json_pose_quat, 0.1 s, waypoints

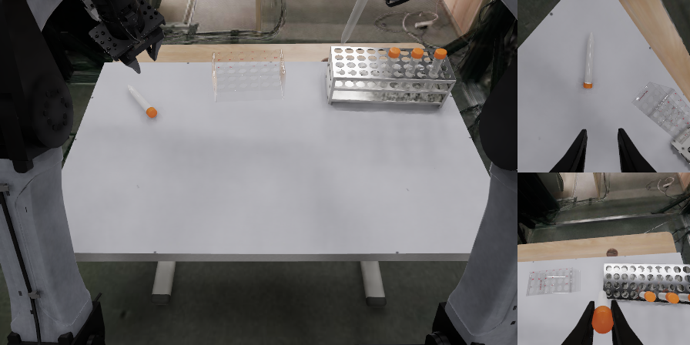R 531 -168 249, 68 9 -73, -1 -99 -13, 20. L 478 211 154, 28 1 -96, 68 -70 20, 35. Camera -60 9 559, 59 0 -81, 0 -100 0
{"right": {"position": [0.531, -0.168, 0.249], "rotation": [0.060, -0.930, 0.031, -0.362], "gripper": 0.020}, "left": {"position": [0.478, 0.211, 0.154], "rotation": [0.053, 0.913, 0.382, 0.134], "gripper": 0.035}}

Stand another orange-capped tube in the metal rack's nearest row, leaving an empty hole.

{"right": {"position": [0.523, -0.197, 0.227], "rotation": [0.004, -0.959, 0.005, -0.285], "gripper": 0.000}, "left": {"position": [0.491, 0.240, 0.121], "rotation": [-0.028, 0.932, 0.327, 0.152], "gripper": 0.036}}
